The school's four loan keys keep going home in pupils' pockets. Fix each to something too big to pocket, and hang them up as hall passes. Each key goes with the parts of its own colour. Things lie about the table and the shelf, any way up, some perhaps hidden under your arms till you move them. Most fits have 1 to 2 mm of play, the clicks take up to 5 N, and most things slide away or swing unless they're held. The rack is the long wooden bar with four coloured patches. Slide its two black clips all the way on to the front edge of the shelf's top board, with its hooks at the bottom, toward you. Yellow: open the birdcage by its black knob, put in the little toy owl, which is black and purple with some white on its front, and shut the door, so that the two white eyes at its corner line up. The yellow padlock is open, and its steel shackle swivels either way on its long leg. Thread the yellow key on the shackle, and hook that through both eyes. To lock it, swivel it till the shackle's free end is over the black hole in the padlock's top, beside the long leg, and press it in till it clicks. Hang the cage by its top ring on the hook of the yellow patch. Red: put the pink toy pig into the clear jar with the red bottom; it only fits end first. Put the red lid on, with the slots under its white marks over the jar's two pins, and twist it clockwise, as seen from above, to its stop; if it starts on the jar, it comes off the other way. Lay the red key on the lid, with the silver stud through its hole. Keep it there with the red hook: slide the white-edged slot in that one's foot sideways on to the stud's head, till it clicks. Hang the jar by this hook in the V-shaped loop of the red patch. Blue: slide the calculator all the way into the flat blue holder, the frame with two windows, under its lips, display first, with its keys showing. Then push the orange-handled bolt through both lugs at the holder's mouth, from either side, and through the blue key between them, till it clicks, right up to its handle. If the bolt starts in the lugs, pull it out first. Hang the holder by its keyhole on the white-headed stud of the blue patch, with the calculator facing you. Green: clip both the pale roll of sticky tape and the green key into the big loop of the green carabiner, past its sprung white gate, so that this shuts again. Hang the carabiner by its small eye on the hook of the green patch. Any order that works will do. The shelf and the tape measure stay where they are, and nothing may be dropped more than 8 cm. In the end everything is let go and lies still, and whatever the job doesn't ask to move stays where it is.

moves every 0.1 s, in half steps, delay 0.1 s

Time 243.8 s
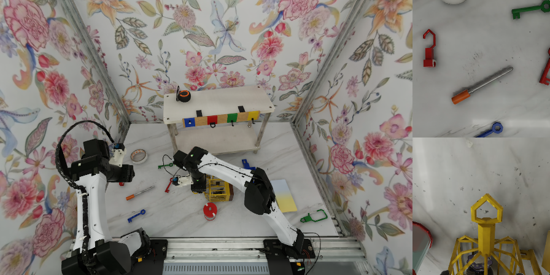C551 R490699336505600500498500600044 L414667336500591541600500500065

R497500505
R498504503 L503502499
R499504502 L503504499
R499504502 L503504499
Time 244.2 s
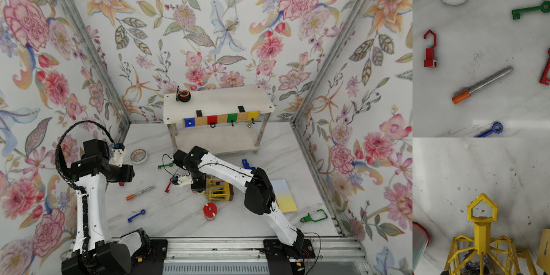C551 R490698337504600502497499600044 L415666336500591541600500500065

R500506500
R500504500
hold
hold
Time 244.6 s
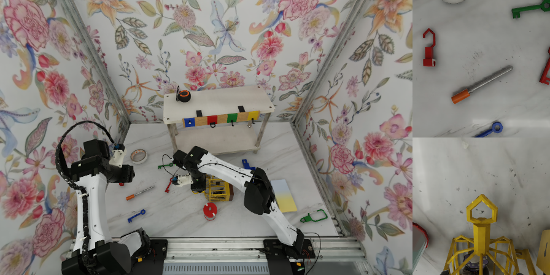C551 R490699337504600501497499600044 L415667335500591541600500500065

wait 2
R496522502501500503500
R493540503
R493550503502500504500
R491532503503500507500
